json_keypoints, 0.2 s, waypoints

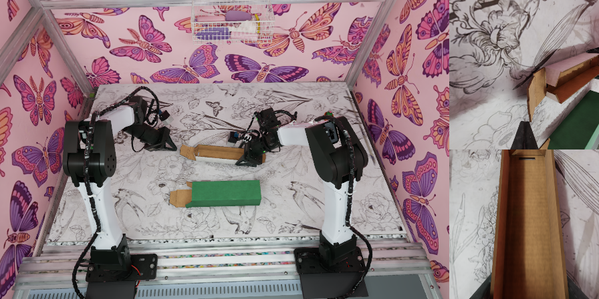R 370 -62 14, 10 65 -75, 99 -15 1, 54. L 395 175 47, -1 -64 -77, -20 -75 63, 0. Camera -156 9 877, 54 -2 -84, -4 -100 0
{"right": {"points": [357.7, -140.1, 104.4, 333.2, -56.9, 13.6, 406.3, -67.7, 14.1]}, "left": {"points": [396.2, 251.6, 139.1, 392.8, 167.1, 53.3, 396.8, 182.1, 40.7]}}

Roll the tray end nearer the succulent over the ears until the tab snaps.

{"right": {"points": [355.4, -134.0, 102.0, 330.2, -52.6, 10.5, 400.1, -60.4, 11.3]}, "left": {"points": [396.5, 254.3, 129.4, 401.7, 169.1, 44.5, 404.1, 184.3, 31.7]}}
